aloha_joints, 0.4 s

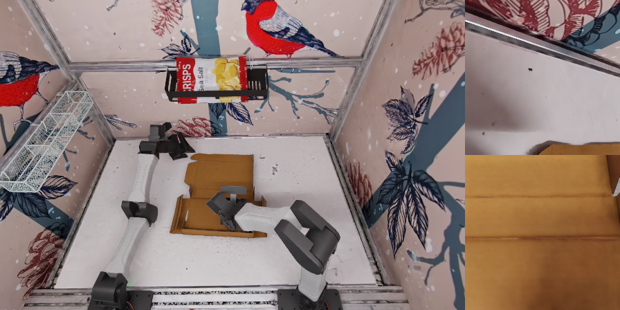R joints 50 102 56 -18 30 46, 282 -65 15, 63 -4 -78, -7 -100 -1, 41. L joints -6 188 208 -63 28 -30, 607 145 38, 59 -53 -61, -3 -76 65, 54. Camera -127 -76 887, 65 1 -76, 0 -100 -2
[-0.098, 3.290, 3.635, -1.104, 0.493, -0.520, 0.72, 0.866, 1.782, 0.981, -0.315, 0.526, 0.806, 0.56]

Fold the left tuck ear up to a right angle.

[-0.106, 3.315, 3.655, -1.095, 0.488, -0.528, 0.73, 0.860, 1.789, 0.975, -0.338, 0.510, 0.807, 0.56]
